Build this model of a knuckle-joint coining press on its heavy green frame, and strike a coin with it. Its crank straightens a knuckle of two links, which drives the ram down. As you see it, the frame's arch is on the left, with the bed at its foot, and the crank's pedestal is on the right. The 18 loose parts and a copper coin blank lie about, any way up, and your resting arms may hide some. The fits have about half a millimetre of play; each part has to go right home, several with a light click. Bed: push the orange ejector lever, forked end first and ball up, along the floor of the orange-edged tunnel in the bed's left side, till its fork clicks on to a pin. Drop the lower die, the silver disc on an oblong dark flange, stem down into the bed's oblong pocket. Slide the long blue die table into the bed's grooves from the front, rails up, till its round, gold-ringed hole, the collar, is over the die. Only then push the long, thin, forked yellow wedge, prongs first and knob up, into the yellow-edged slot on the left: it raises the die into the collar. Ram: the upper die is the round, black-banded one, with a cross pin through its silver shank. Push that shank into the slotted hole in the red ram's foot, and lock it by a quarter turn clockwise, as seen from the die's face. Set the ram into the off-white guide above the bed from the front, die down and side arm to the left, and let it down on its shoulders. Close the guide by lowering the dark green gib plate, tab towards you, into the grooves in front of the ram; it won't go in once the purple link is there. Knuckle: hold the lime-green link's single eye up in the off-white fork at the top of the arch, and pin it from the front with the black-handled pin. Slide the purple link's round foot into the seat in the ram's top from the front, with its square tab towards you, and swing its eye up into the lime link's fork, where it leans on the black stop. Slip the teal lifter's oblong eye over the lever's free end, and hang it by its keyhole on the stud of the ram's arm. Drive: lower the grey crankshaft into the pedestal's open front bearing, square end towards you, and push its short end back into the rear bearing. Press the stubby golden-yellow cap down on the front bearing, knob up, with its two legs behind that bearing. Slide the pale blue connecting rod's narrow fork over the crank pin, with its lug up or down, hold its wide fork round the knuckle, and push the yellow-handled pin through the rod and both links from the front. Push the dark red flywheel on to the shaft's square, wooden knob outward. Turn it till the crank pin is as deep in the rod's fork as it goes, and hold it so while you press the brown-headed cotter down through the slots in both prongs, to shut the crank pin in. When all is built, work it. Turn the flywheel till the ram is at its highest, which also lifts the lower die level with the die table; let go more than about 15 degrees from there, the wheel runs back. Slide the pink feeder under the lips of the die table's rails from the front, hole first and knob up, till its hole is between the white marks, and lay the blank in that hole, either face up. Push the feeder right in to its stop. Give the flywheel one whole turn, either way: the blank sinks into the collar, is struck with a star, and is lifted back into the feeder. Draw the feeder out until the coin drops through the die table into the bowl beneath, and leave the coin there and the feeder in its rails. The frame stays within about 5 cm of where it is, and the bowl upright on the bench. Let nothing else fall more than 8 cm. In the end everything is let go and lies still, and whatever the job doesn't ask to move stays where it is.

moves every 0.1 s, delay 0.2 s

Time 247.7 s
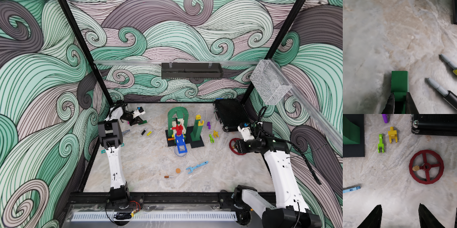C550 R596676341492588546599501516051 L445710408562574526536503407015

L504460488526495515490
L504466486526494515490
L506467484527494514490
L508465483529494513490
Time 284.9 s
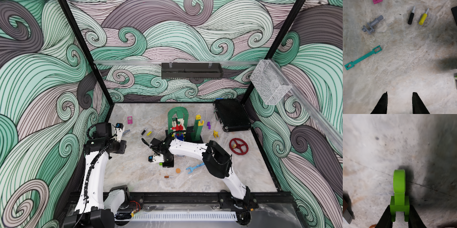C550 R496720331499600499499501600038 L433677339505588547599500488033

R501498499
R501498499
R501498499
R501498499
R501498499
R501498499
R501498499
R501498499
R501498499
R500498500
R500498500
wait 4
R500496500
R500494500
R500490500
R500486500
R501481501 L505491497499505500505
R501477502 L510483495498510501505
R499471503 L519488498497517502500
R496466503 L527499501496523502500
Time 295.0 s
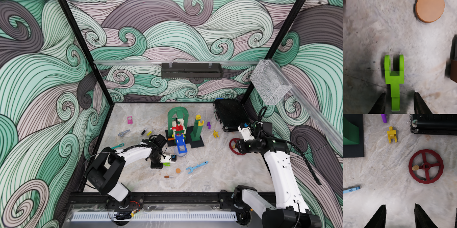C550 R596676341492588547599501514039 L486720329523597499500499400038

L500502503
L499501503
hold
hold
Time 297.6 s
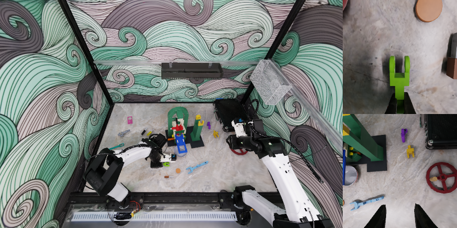C550 R577666344482580558598513512039 L486714330522598500502500400010

R467493512508509516500 L518463496497495488491
R465491510507509518500 L524462499497493485491
R463490508507509519500 L529461504498492482491
R467492506506507517500 L528465505498493483491
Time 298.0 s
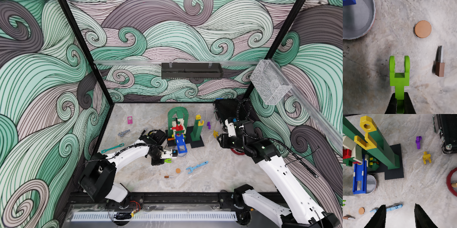C550 R566663346475573563596526508039 L489706330529596501507499400010

R466491503505507519500 L530461509499492481491
R465489501505507520500 L532457512499491479491
R469491500504505517500 L529459513501493481491
R468490498503505519500 L531453515501493479491
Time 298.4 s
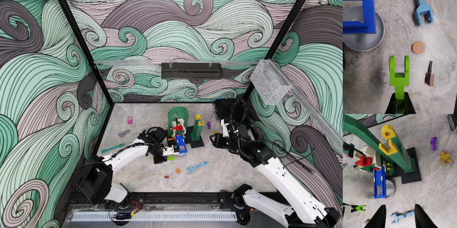C550 R554661344464566566590542507039 L495700331541591501516494401010

R467489496502506521500 L533450515500493477491
R472491496502505518500 L528455513500495479491
R471490495501504519500 L529451516502495478491
R473490495500505519500 L527451517502495478491
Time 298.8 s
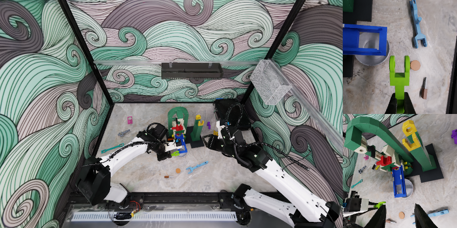C550 R544658340454558567582557507039 L502691333554584502522489403010

R475492495500503517500 L524453518503496479491
R477493497500503515500 L522453518504496480491
R481495500500504513500 L519455516505497482491
R481496499500503512500 L517455516506498483491
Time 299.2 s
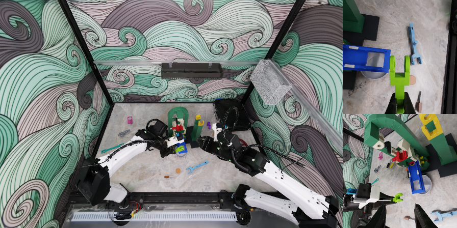C550 R537656337446552566572569504039 L508685336564577504525483405010

R483499500500502510500 L515456515506498484491
R486502504500502508500 L513459513506499486491
R487504506501502506500 L511461511506500487491
R487505507501502504500 L510463509506500488491
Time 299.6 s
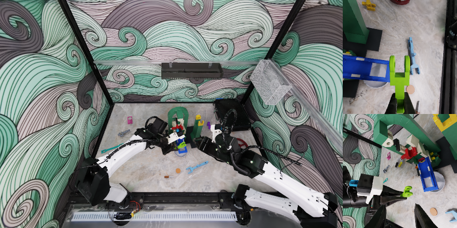C550 R532654336442547566565576502039 L510680338570571506527481406010

R487505507501501504500 L509463509506500488491
R487505507501501504500 L509463509506500488491
R488505507501501503500 L509462509506500488491
R490505505 L508465509506500490491
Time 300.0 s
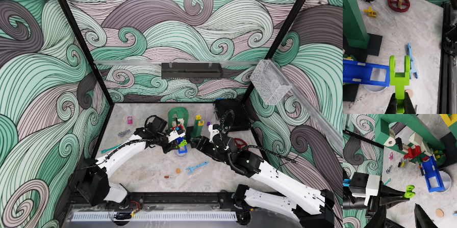C550 R529655337441546566562578501039 L512677338573568506527479406010

R493504504 L507468508507501491491
R495503503 L506470508507501492491
R496503503 L505473507507501492491
R496503503 L505473507507501492491
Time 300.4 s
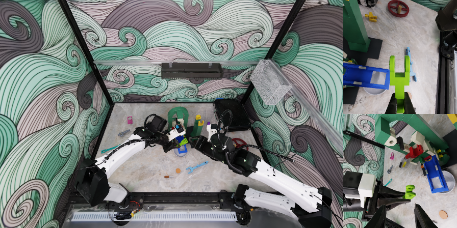C550 R528655338440546566561579501039 L513675339574567506527478406010

R496504503 L505473507507501492491
R497504502 L504476506506501493491
R498503502 L503483504504501495491
L502494502
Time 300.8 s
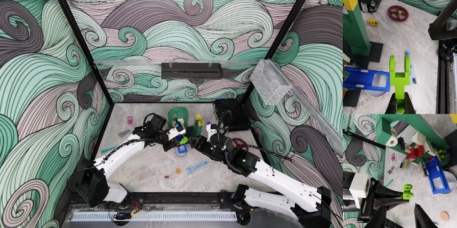C550 R527656338440545567561579501039 L513670340578562509526481405010

hold
L500503500
L499503500
L499503500
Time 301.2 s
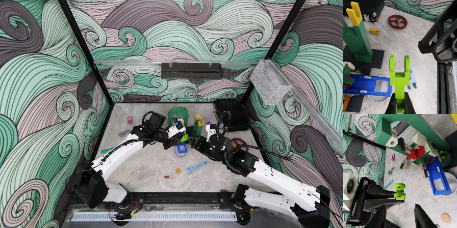C550 R527655339440544567561580502039 L514668341579560509525482405010

L499503500
L500503500
L500503500
L500503500
L500503500
L500503500
R498503504 L500503500
R496505509 L500503500
R493506512 L500503500
R492504512 L499502500
R494500510501500502500
R494498509
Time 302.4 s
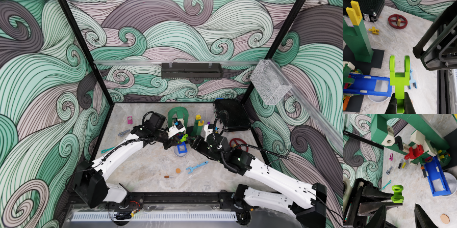C550 R525659341442546567562578500039 L514668341579560509525482405010

R494497508
R495498508
R496498507
R496497507
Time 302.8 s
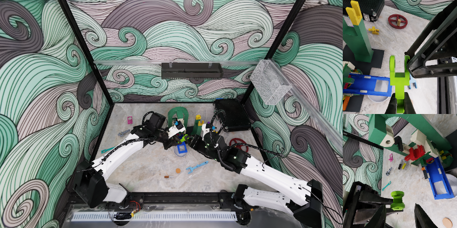C550 R523660342442546567562578500039 L514668341579560509525482405010

R496497507
R497498506
R498497505
R499496503
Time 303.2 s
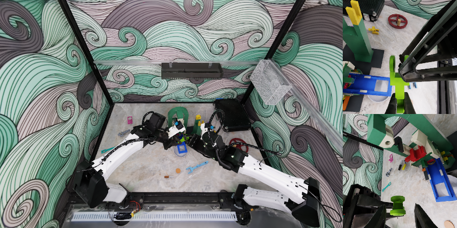C550 R522661344442546567562579500039 L514668341579560509525482405010

R499496503
R499496503
R500497503
R500497502
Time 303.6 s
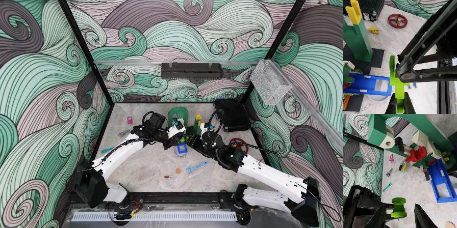C550 R522660344441545567561579500039 L514668341579561509525482405010

R499497501
R499498500
hold
hold
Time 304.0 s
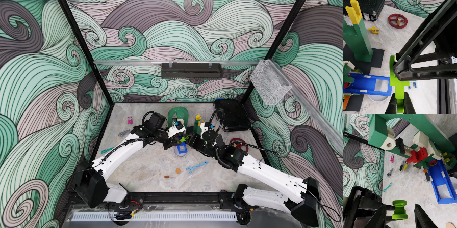C550 R522660345441545567561579501039 L514668341579561509525482405010

hold
hold
R500499500500500500460
R500499500500500500460
R500499500500500500482
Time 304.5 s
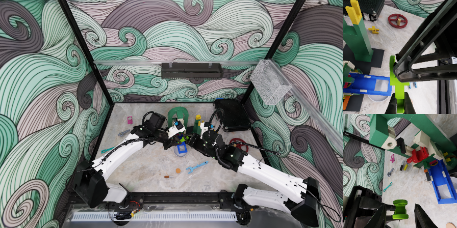C550 R522660345441545567561579501019 L514668341579561509525482405010

R500498500500500500482
R500498500500500500482
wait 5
L500500500500500500523
L500500500500500500523
L500500500500500500518
hold
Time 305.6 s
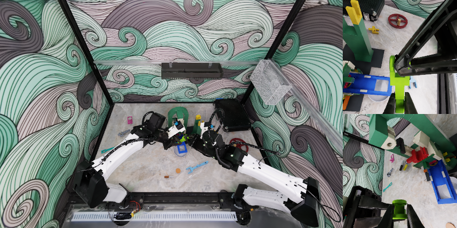C550 R522659345441545567561579501019 L514668341579560509525482405031

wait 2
L499499499
L497498499
L494495499
L491493498
L488489497
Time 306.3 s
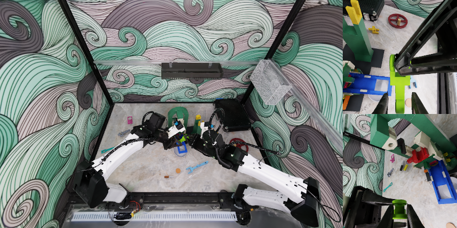C550 R522659345441545567561579501019 L513668341579561509525482405031

L487484496
L485479494
L485476494502502498500
L487475493502502498500
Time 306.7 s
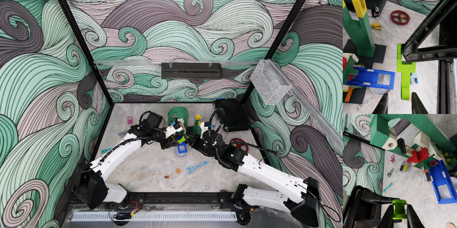C550 R522659345441545567561579501019 L509668341577563510527481406031

L488477493501503498500
L493482493501503498500
L497487494500503498500
L500490493500502498500
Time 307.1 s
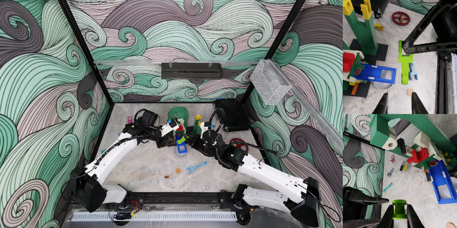C550 R522659345441545567561579501019 L504664341577562511528482406031

L501489495501502497500
L501488496501502497500
L501488496501502497500
L501489497501501497500
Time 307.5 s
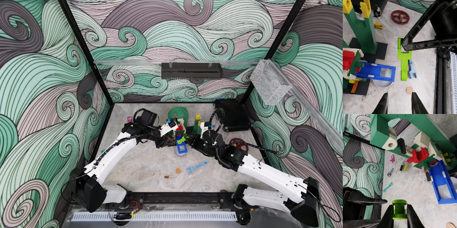C550 R522659345441545567561579501019 L504664340577563509527481405031

L501492498
L500496499
L500499501
hold
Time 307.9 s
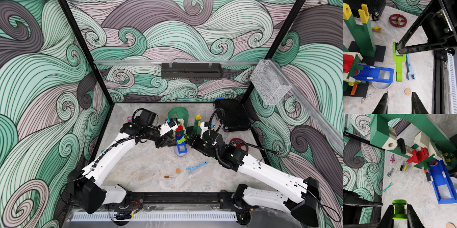C550 R522659345441545567561579501019 L504661339579561509525482405031

hold
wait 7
R513501502501500495490 L489503511502497498512
R527502503502501490490 L478504520505494495512
R537505508503501485490 L474513528507491493507
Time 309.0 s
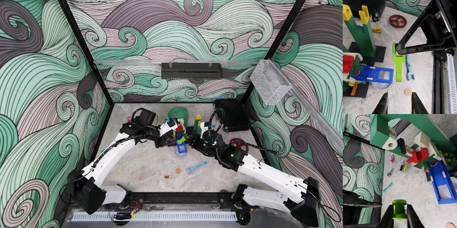C550 R522660345441545567562579501019 L504661340579560510526482405036

R540507509503500482490 L477521528510492492500
R533509509502499483490 L487519522511495492500
R533512508501497481490 L489517523513495491500
R535510507501496481490 L488514524514495490500
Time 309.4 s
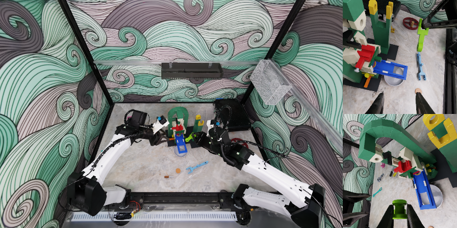C550 R535662350452551571573569500019 L494668349580556522537483409043

R532506507501496482490 L488512521513494491500
R533504504501496482490 L487511520513494492500
R534503503500495482490 L486511518513494492500
R534504502500495483490 L485511516512494492500
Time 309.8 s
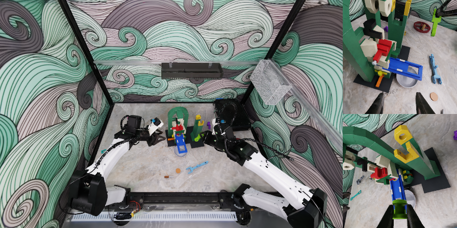C550 R546666353462560570584554500019 L489675355582548532543488410043

R537505500498494483490 L483513514512493492500
R537505497497493483490 L482513514512493493500
R536504496497493484490 L482513513511493493500
R536504492496492484490 L479513513510492494500
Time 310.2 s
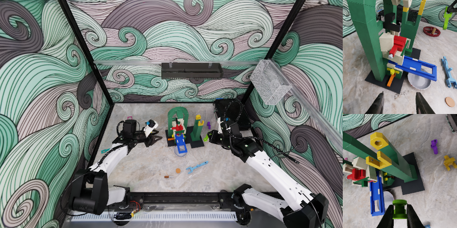C550 R560670356473568568592538499019 L483681360581539543550492414043

R536505488495491484490 L478513511510492494500
R537505487494492484490 L477514509509492495500
R536505483493491485490 L474513508509491495500
R536505480492490486490 L471512507510489496500
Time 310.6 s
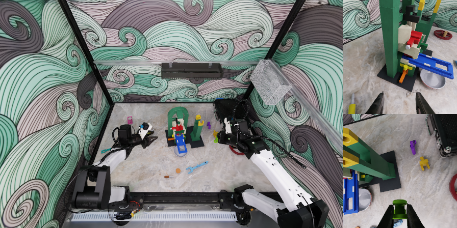C550 R573672355483575564597522500019 L475686363578532554558495419043

R535505478491490487490 L470512505510489496500
R530504476491489489490 L466511503510487497500
R525503475491488491490 L463509501510485498500
R519502476492489493490 L466506500509486499500
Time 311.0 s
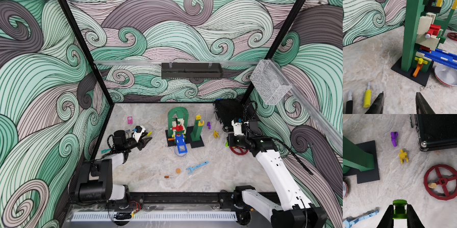C550 R587675350491582557600508503019 L464692365571526565568496427043

R516501476492489495490 L466508502507484500500
R514500475492490496490 L465511505504482502500
R507499481495492498490 L470517509499481503500
R499498487497493499490 L475520513495482505500
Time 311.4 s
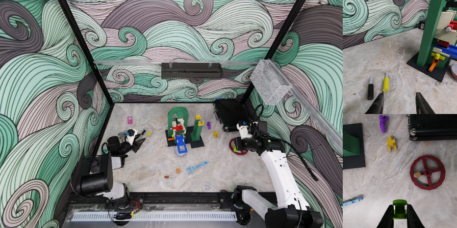C550 R596677344494587549600501509019 L453696366560522576579498438043

R494497492498494501490 L483524517491484506500
R494497495499496502490 L486527519488485507500
R494497496499498502490 L491530520486488508500
R494496497 L494533517485489508500
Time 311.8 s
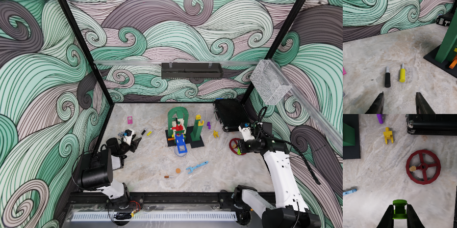C550 R597677342494588547599499513019 L446701370547529583587498451043

R496496498 L495529509488492507500
R497497498 L497527506490493507500
R498499499 L499524505492495506500
L501522507493496506500
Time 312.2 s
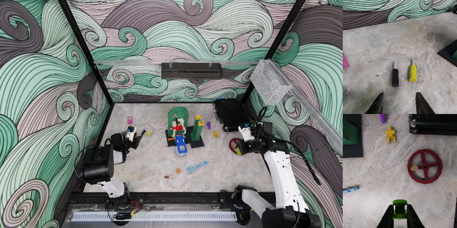C550 R596676341493588547599501514019 L445708375540540582591497458043

L501518506494497506500
L500515505496497505500
L501514504497498505500
L502514503497498504500
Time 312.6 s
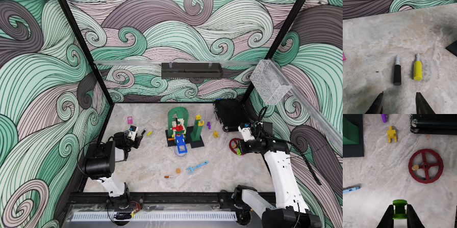C550 R596676341492588546599501514019 L446712378537546581592497460043

L503512504498499504500
L502510504499499504500
L501508503499499503500
L501506501500499503500
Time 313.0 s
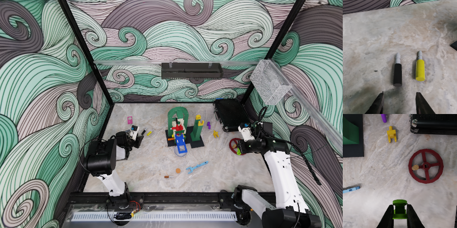C550 R596676341492588546599501514019 L447715379536549580592498460043

L501504500
L501503500
L501503500
L501503500
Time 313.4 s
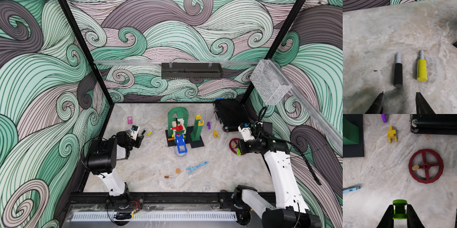C550 R596676341492588546599501514019 L447716380535550579592497461043

L501502500
hold
hold
L500502498
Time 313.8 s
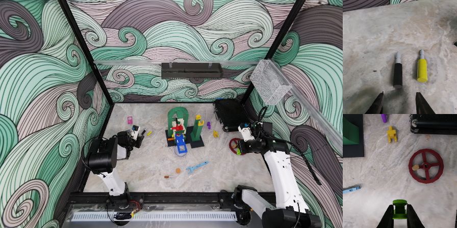C550 R596676341492588546599501514019 L447716380534550580592499461043

L500502497
L500503497
L501502498
L500501499
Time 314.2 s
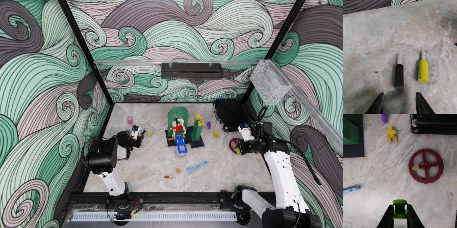C550 R596676341492588546599501514019 L447716380534549580592500461043

hold
L502503503497500501500
L503506508496500502500
L504507512494500503500
L503507514494500504500
L501505511495499504500
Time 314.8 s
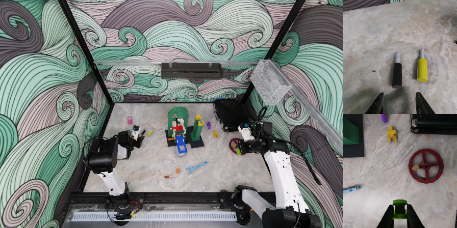C550 R596676341492588546599501514019 L448717381534552579592501460043

L500507508496499503500
L500508507496499501500
L500506507497499501500
L501503508
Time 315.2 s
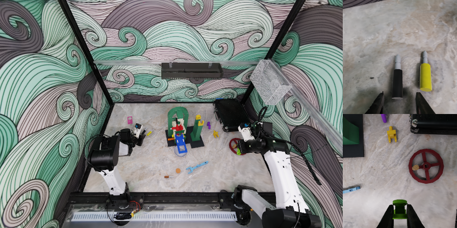C550 R596676341492588547599501514019 L449719384532555577592502460043

L502501508
L501502508
L500501508
L500501506
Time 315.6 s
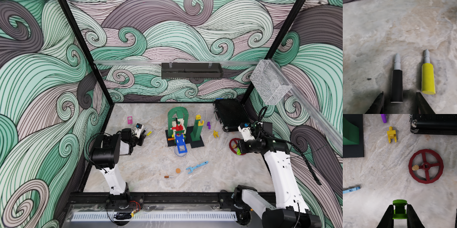C550 R596676341492588547599501514019 L449720385532556577592502460043

L500501504
L500502503
L499502503
L499502503
